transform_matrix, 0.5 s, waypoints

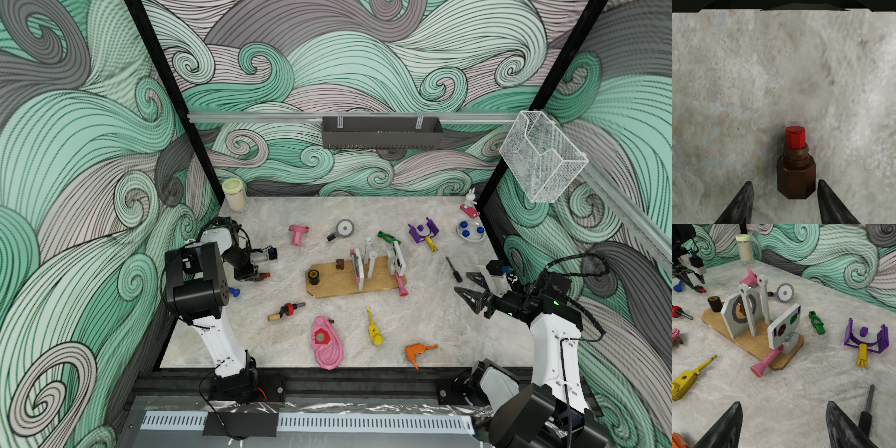R 230 -277 194, 66 66 -36, 71 -71 0, 59. L 348 350 32, 11 -24 -96, -96 -28 -4, 48. Camera -132 66 861, 65 1 -76, 1 -100 0
right matrix: 0.252 0.707 0.661 0.230 0.253 -0.708 0.660 -0.277 0.934 0.001 -0.357 0.194; gripper: 0.059
left matrix: 0.262 -0.959 0.111 0.348 -0.929 -0.281 -0.240 0.350 0.261 -0.041 -0.964 0.032; gripper: 0.048

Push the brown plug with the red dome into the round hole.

right matrix: 0.252 0.707 0.661 0.230 0.253 -0.707 0.660 -0.277 0.934 0.001 -0.357 0.194; gripper: 0.060
left matrix: 0.280 -0.957 0.074 0.341 -0.924 -0.290 -0.249 0.345 0.260 0.002 -0.966 0.020; gripper: 0.049
